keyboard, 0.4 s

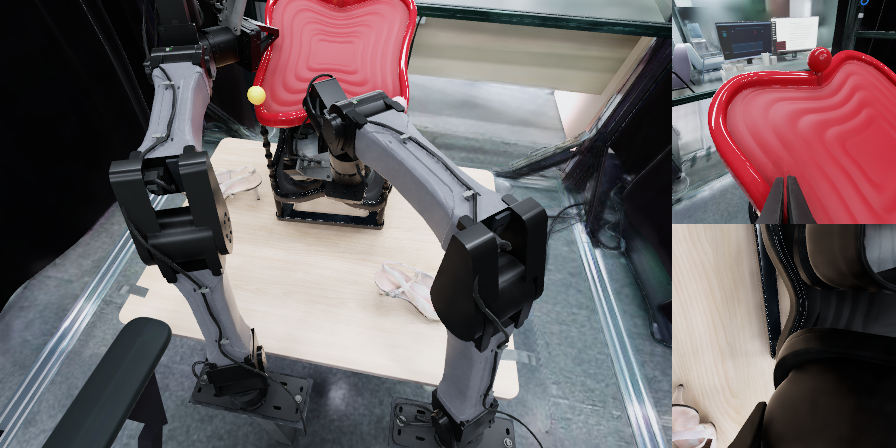R 25 502 474, 5 91 42, 17 -42 89, 22. L -119 305 676, 66 14 74, 74 4 -67, 4. Camera 700, 0 79 61, 100 0 0

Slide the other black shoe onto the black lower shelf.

R> d1 w12 i3 x22 L> s1
